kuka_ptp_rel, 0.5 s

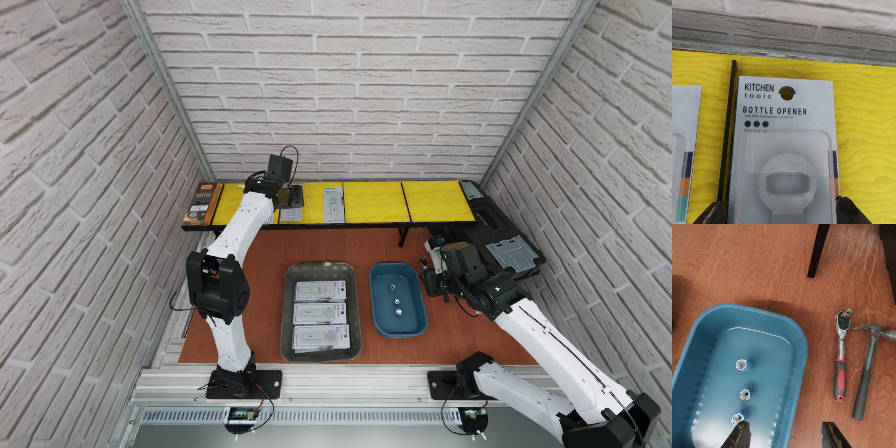R joints 26 54 50 -47 7 7, 248 -208 197, 61 16 -78, 27 -96 1, 42. L joints -13 108 105 -47 -6 -17, 499 209 239, 64 -5 -76, 4 -99 10, 57. Camera -124 61 886, 63 -1 -78, 0 -100 1

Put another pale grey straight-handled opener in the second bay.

R: GRIP(42.5)
L: PTP_REL {A1 -0.04, A2 0.12, A3 -3.46, A4 3.22, A5 0.13, A6 -0.09}
L: GRIP(54.6)
